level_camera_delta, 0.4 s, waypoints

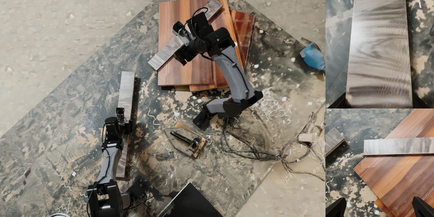R 94 750 411, -33 88 33, 71 1 70, 92. L -219 1017 137, 2 80 60, 100 2 -6, 76. Camera 1062, 0 98 20, 100 0 0

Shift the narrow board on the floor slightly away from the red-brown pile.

L502476472509542504485
